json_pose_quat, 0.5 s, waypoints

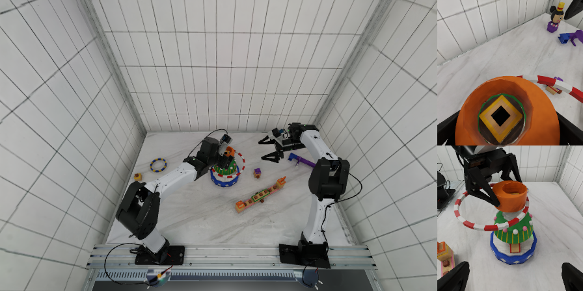R 410 -152 229, 0 95 -32, 100 -1 -1, 92. L 398 23 212, 66 -53 -53, -64 -77 -2, 79. Camera -129 61 893, 65 0 -76, 0 -100 0
{"right": {"position": [0.410, -0.152, 0.229], "rotation": [0.414, -0.579, -0.570, -0.410], "gripper": 0.092}, "left": {"position": [0.398, 0.023, 0.212], "rotation": [0.156, 0.821, -0.305, 0.458], "gripper": 0.079}}

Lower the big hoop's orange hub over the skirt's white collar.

{"right": {"position": [0.409, -0.152, 0.229]}, "left": {"position": [0.398, 0.025, 0.185], "rotation": [0.162, 0.817, -0.301, 0.464], "gripper": 0.038}}
